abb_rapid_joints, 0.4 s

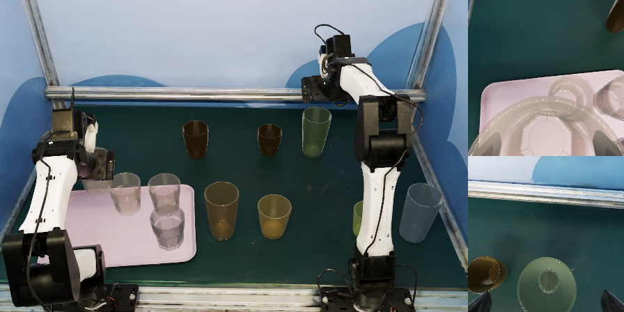R joints 6 110 101 -36 -2 -1, 528 -247 215, 68 11 -73, 13 -99 -2, 97. L joints 8 44 45 -48 6 6, 238 323 192, 68 -1 -74, -1 -100 0, 80. Camera -622 -20 963, 76 1 -65, 2 -100 0
T_ROB_R: MoveAbsJ [5.9,110.2,100.7,-36.4,-1.9,-0.9], vmax, fine, tool0;
T_ROB_R: g_MoveTo 96.9;
T_ROB_L: MoveAbsJ [7.9,44.5,45.4,-48.5,6.1,6.0], vmax, fine, tool0;
T_ROB_L: g_MoveTo 80.4;

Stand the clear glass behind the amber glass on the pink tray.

T_ROB_R: MoveAbsJ [6.3,112.0,98.9,-34.2,-0.9,-0.8], vmax, fine, tool0;
T_ROB_R: g_MoveTo 97.6;
T_ROB_L: MoveAbsJ [48.5,36.9,33.6,-49.3,25.6,30.7], vmax, fine, tool0;
T_ROB_L: g_MoveTo 73.6;
